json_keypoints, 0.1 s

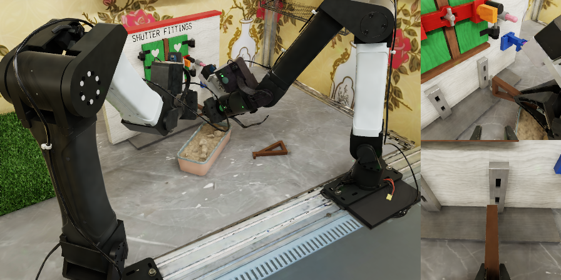R 386 -90 78, 83 19 -53, 22 -98 -1, 11. L 342 4 157, 79 -53 -32, -55 -83 0, 20. Camera -355 291 545, 73 -39 -56, -47 -88 0
{"right": {"points": [286.7, -112.0, 140.9, 382.8, -74.6, 77.8, 389.5, -104.6, 77.7]}, "left": {"points": [248.0, 66.9, 196.2, 331.4, -12.7, 157.4, 353.5, 20.6, 157.3]}}

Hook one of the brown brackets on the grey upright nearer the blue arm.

{"right": {"points": [290.3, -113.1, 144.0, 390.4, -83.0, 84.2, 394.3, -102.6, 84.2]}, "left": {"points": [247.6, 68.8, 185.9, 333.3, -7.4, 145.7, 354.0, 26.0, 145.5]}}
